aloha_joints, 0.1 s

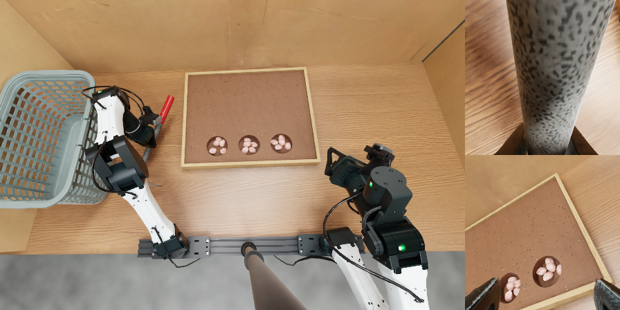R joints 9 34 51 -46 3 34, 229 -226 295, 87 7 -49, -20 -86 -47, 60. L joints 21 133 115 -87 7 52, 367 372 75, -21 -22 -95, -43 -85 29, 22. Camera 33 38 893, 33 3 -94, -2 -100 -4
[0.373, 2.330, 2.006, -1.526, 0.121, 0.899, 0.24, 0.150, 0.588, 0.889, -0.803, 0.052, 0.600, 0.64]

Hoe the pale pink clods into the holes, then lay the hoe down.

[0.386, 2.469, 2.135, -1.559, 0.147, 0.763, 0.00, 0.147, 0.588, 0.893, -0.804, 0.044, 0.597, 0.64]
